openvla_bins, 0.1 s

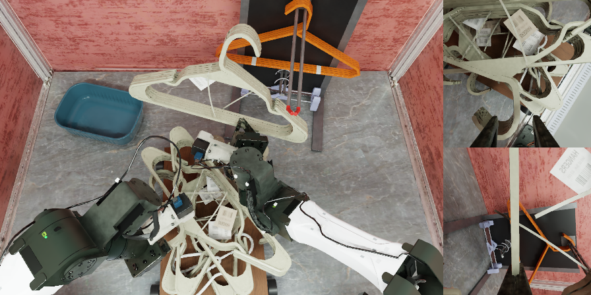R 45 -51 766, -9 -78 62, 20 -63 -75, 4. L -112 175 648, 36 24 90, 54 73 -42, 39. Camera 913, 1 -45 -89

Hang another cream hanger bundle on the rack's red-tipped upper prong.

128 128 128 128 128 128 0 128 128 128 128 128 128 110
